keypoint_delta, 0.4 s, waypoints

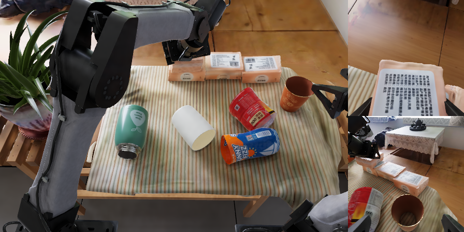R 347 399 383, -48 26 84, 87 1 49, 92. L 18 484 590, -14 76 63, 96 -5 27, 80. Camera 562, -1 81 59, 100 2 0

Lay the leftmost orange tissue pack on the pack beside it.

R500500500504500502496500498 L499505488506477516516493520
